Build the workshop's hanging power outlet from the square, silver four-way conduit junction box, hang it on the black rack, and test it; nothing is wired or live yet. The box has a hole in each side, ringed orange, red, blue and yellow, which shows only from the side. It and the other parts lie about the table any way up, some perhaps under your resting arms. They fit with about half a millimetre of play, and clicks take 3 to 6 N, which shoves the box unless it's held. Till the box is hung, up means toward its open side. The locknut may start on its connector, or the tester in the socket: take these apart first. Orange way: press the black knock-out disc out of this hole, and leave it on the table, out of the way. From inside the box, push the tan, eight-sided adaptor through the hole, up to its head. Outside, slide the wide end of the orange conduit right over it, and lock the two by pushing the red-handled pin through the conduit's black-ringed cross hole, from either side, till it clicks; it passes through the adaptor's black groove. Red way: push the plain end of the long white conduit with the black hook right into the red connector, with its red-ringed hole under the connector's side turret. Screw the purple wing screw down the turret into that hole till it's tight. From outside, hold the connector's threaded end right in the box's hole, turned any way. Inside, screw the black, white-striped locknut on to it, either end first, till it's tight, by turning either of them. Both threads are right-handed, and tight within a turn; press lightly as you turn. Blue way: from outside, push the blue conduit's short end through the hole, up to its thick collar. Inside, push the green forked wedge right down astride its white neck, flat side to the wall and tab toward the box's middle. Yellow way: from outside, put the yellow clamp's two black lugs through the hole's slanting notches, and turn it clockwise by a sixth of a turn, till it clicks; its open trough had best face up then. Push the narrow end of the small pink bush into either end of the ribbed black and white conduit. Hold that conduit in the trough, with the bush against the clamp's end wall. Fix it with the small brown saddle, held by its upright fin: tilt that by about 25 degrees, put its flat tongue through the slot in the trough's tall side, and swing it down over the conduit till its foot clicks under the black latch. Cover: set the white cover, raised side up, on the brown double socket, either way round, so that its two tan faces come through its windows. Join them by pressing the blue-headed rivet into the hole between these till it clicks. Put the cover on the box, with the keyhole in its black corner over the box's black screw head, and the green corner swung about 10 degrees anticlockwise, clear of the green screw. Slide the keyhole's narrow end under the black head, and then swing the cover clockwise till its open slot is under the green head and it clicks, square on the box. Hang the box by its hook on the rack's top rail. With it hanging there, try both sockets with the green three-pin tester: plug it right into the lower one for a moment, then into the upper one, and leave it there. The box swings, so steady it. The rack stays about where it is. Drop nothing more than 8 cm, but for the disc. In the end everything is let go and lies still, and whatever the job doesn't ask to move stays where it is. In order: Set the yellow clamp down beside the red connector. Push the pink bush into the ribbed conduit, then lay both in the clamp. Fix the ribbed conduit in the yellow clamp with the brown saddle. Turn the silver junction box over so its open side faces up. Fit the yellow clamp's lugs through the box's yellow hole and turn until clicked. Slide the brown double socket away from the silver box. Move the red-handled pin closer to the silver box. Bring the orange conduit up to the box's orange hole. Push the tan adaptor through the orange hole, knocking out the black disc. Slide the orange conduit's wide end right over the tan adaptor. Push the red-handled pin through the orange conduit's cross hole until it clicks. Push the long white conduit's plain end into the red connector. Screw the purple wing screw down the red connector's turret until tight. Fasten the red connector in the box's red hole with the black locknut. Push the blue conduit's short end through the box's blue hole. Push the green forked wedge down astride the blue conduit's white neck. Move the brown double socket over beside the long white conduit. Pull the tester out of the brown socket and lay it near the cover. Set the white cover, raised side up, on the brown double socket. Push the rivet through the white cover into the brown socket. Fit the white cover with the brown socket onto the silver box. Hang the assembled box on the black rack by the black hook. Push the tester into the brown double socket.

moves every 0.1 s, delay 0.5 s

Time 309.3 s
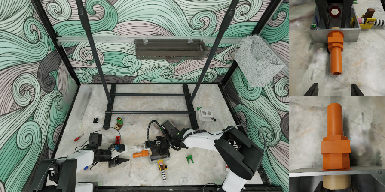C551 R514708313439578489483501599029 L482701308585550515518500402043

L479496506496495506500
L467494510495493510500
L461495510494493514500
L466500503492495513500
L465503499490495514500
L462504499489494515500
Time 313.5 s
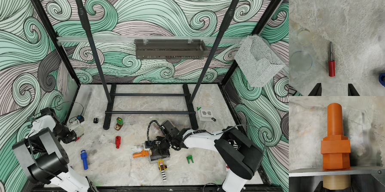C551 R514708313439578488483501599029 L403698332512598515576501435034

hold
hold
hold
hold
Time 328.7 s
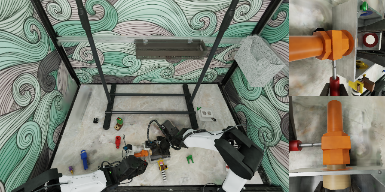C551 R514708313440579488483502599029 L506704298562568540568428515011

L503499496
L503499497
L502499498
L502499499
L502499499
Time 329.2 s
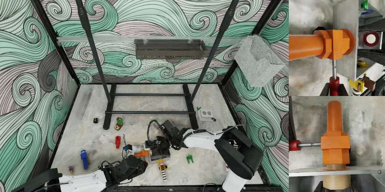C551 R514708313440579488483502599029 L506704298562568539568429515011

L502499499
L502499499
hold
hold
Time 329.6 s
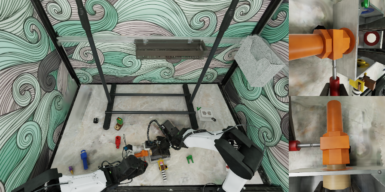C551 R514708313440579488483502599029 L506704298562568538569429515011

hold
hold
hold
R498500497500499501490 L501498506502499499490
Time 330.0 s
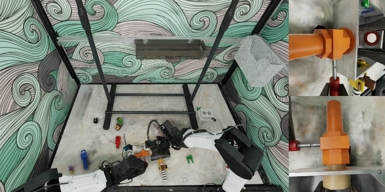C551 R514708313440579488483502599029 L506704298562569538569429515011

R497500494499498501490 L500496513503498498490
R497500492499497501490 L500494517505498498490
R497501490498496501490 L500492521506497498490
R497501488497496501490 L500491523508496498490
R496501486496495501490 L500490525509496498490
R497501484496494501490 L500487527510495498490
R496501482495494501490 L501485530511495497490
R497501481495494501490 L501485526510495497490
R497501482496494501490 L503485521510496497490
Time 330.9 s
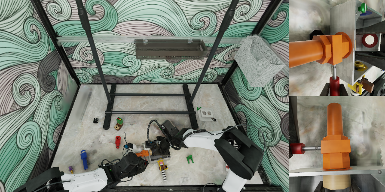C551 R514708313439579488483502598029 L507704300563568537568428514011

R498501483496494501490 L504485516509496496490
R498501483496494501490 L504485516509496496490
R499501487497496500490 L503488512507497497490
R500501491498497500490 L503491509506498498490
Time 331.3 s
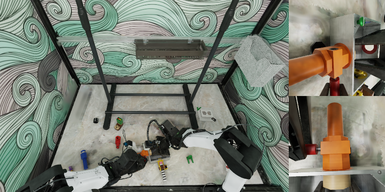C551 R514708313439578487482503598029 L506704304562567539569429514011

R500501494499498500490 L502493506505499499490
R500501495 L502493506505499499490
R500500497500499500490 L501495505504499499490
R500500500 L500497503503499500490
R501500502501501500490 L499499501502499500490
R501500505 L498501499501500501490
R501500505 L498501499
R501500504 L498501499
R501500504 L498501500
R501500504 L498501500
R501500504 L498501499
R501500504 L498501499
R500500504 L498501499
R500500503 L498501499
R500500503
R500500503
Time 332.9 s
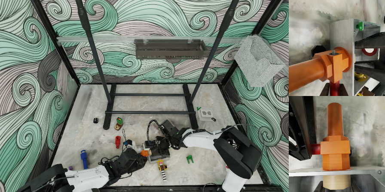C551 R513708313439578486482503598029 L506704304562567540569429513011

R500500503
R500500503
R500500503
R500500503
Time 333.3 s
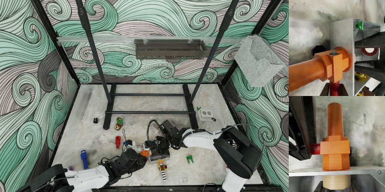C551 R513708313439578486482503598029 L506704304562568540569429512011

R500500503
R500500502
R501500502
R501500502
R501500502
R501500502
R501500502
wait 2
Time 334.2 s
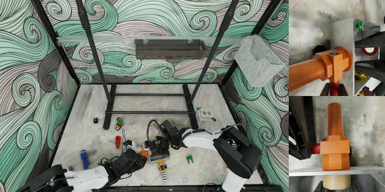C551 R513708313439578486481503598029 L505704304562567541569429512011

hold
R501500501
R501500500
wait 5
L500501500499500500514
L500501500499500500513
L500501500499500500510
R501500497
R501500497
R501500497
R501500497
R501500497
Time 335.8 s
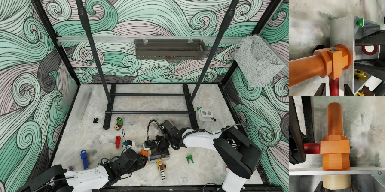C551 R513708314439578488482501598029 L505704304562567540569429512023

R501500497
R501500497
R501500497 L495494498
R501500497 L489488495500499500500
R500500497 L484482492
R500500497 L479481489
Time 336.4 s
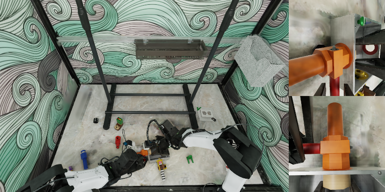C551 R513708314439578488482501598029 L505704304562568540569429512023

R500500497498499500514 L475488494499499508500
R501501498498500500513 L473493501498499514500
R500500497498500500512 L469493511499500520512
R499500498 L467485518502501523512
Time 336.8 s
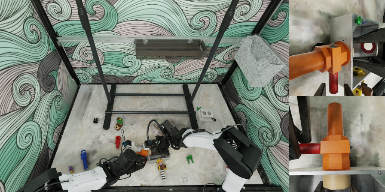C551 R513708314439578488482501598029 L505703303562567540569429512023

L464487519503502526512
L462490518503503528506
R503494500 L459498519503503530512
R508489501 L456502520504503530510
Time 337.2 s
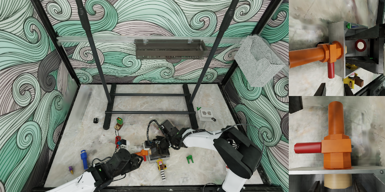C551 R514708314439579488482501598040 L498695303560568543570430512025

R515480503 L456506522505503530508
R520474504 L457507524506503530500
R525473502500500499500 L459511526506503529500
R527474501498500498500 L460512528507503529500
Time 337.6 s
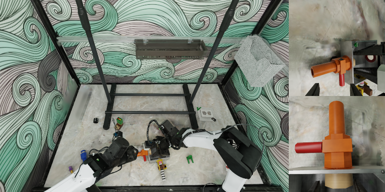C551 R514708313439579487482502598041 L489690310543578544584447512042

R519483499 L472505523507503521500
R519488500496503496500 L479503523508503516500
R520491502495507495500 L481504522509502514500
R528489505493512494500 L485504518507501511500
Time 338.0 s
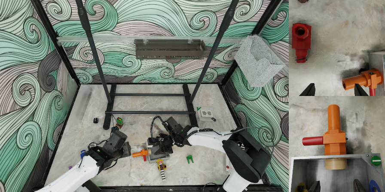C551 R518702315438578489485502599041 L477695316521587545595472511051

R535487509492517492500 L489502511505500508500
R540489509490520490500 L493498508504500504500
R541492508489521489500 L494497506504499503500
R542493508489521488500 L494498505503499503500
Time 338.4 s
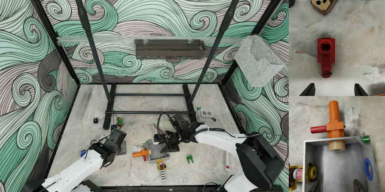C551 R525696315440579488488505599041 L468699321504589546599492508051

R542493508489522488500 L495498503503499503500
R542493508489522488500 L496499502
R542494508489522488500 L497499501
R543495508488521487500 L499499501
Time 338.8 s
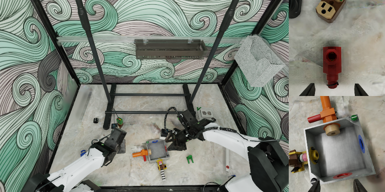C551 R535692317442581491505514599041 L466701323500588548600497506051

R543495507488521487500
R544496506488521487500
R545498505488520487500
R545499505487520487500
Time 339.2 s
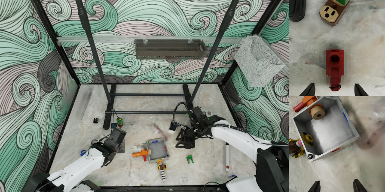C551 R546690320447585494526523594041 L465700324498587550600499507051

R545500505487520487500
R544502504486520487496
R545505503485520487500
R545506503484520487500
